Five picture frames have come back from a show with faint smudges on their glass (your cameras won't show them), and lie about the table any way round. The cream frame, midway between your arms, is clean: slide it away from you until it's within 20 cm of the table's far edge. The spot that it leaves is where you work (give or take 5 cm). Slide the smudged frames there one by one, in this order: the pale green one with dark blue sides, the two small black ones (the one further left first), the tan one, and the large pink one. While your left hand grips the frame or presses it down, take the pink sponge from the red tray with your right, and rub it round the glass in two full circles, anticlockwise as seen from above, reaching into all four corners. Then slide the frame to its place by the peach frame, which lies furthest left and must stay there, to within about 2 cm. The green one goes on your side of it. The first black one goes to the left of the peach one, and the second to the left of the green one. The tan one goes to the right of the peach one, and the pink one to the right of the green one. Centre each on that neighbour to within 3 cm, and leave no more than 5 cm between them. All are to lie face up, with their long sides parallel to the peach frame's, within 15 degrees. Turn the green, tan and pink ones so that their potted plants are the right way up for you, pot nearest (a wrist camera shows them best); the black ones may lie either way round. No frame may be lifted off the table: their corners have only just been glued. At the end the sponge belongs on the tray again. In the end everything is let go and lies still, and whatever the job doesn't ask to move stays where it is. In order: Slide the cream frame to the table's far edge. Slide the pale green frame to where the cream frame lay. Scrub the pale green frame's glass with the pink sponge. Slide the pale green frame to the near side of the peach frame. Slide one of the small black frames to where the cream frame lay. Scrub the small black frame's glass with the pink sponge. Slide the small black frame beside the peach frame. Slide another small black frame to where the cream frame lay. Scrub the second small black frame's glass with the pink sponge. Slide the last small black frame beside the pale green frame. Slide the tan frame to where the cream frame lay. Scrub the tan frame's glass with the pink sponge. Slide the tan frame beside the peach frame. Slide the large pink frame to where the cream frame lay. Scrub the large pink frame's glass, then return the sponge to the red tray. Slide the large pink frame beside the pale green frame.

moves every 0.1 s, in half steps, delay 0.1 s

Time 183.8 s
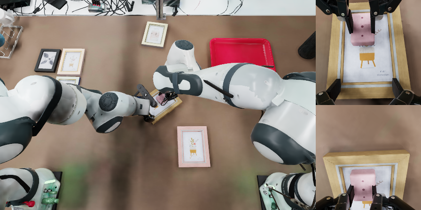C569 R499740349478596483560500420035e572610280 L481744334532591524560500420089e407599279

R505504499 L488518493
R505504499 L489518491
R505504499 L489518491
R505504499 L488518493
R505504499 L488518493
R505490499 L489504491
R505474499 L489490491
R517450498 L493462492495496501500
R528436500 L502434497496492500500
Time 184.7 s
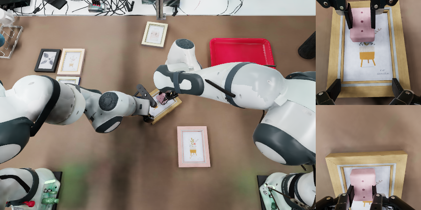C569 R499737350478596484560500420035e574608280 L480742333531592523561500420089e407597278

R567458504498502499490 L514448496488476500500
R595484508498504499490 L524476491482464499500
R624502513500506500490 L543498490478450499500
R630496515502506501490 L547500495474438501500
R637496510502506501490 L552500493475436504500
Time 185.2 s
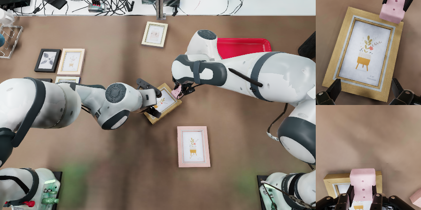C569 R522730353478596484557499418035e583598278 L486733331525595518583488446089e405593272

R635498510499506502490 L555502492476436505500
R634498512499506502490 L549504496478434506500
R633496514502506501490 L549500496480434507500
R634496512502506501490 L550498494482434508500
R632498511500506500490 L552500493482432511500
